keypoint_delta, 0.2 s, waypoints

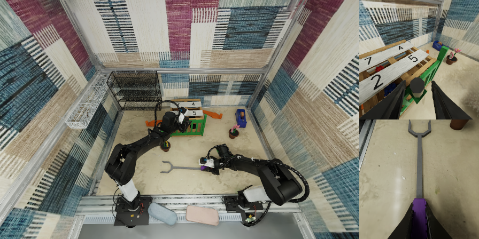R 137 880 315, -69 72 4, 6 0 100, 21. L 32 682 556, 66 35 67, 72 -1 -70, 49. Camera 897, -2 77 64, 100 2 0

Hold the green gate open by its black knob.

R500500500501500521499500479 L500501500503500496497500502
